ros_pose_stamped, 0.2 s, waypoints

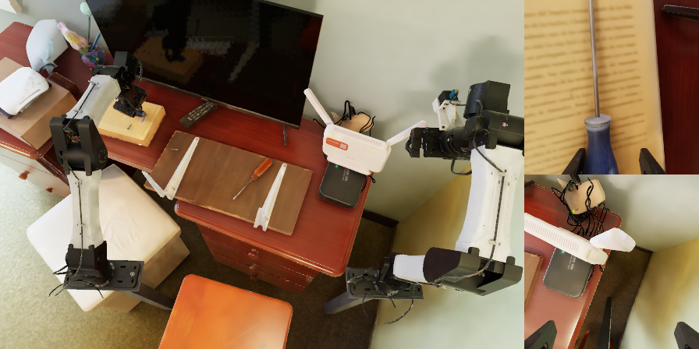R 272 -445 308, 45 1 -89, -1 -100 -2, 95. L 556 410 67, 30 16 -94, 89 -40 22, 44. Camera -163 -42 962, 47 0 -88, 3 -100 1
right_pose: {position: {x: 0.2718, y: -0.4451, z: 0.3076}, orientation: {x: -0.973, y: 0.007, z: -0.230, w: 0.008}}
right_gripper: {position: 0.0946}
left_pose: {position: {x: 0.5559, y: 0.4098, z: 0.0666}, orientation: {x: 0.817, y: 0.549, z: 0.174, w: 0.017}}
left_gripper: {position: 0.0444}

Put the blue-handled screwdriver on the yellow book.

right_pose: {position: {x: 0.2718, y: -0.4450, z: 0.3076}, orientation: {x: -0.973, y: 0.007, z: -0.230, w: 0.008}}
left_pose: {position: {x: 0.5457, y: 0.4096, z: 0.0845}, orientation: {x: 0.821, y: 0.547, z: 0.165, w: 0.017}}
left_gripper: {position: 0.0486}
